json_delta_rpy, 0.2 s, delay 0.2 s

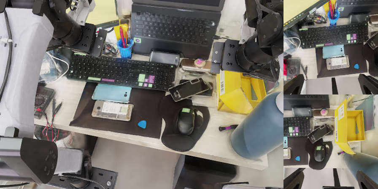R 269 -154 310, 47 0 -89, 2 -100 1, 92. L 277 232 297, 51 -4 -86, -6 -100 1, 92. Camera -119 -4 715, 54 12 -83, 21 -98 0

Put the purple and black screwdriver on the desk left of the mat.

{"left": {"position": {"x": -3.2, "y": -48.7, "z": -29.0}, "rotation": {"roll": -0.7, "pitch": -2.0, "yaw": -9.7}, "grip": 0.83}}
